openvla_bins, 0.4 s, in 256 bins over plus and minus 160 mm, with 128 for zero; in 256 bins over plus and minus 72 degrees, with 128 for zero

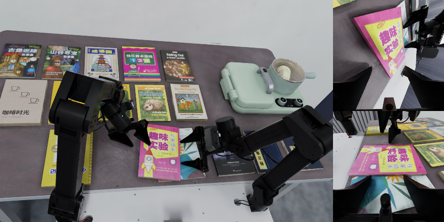R 62 150 963, -93 23 28, 0 -77 64, 87. L -96 113 914, 53 74 41, 73 -16 -66, 87. Camera 839, 18 -61 -77

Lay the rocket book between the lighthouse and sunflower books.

131 129 130 128 128 128 255 130 129 139 125 126 119 254
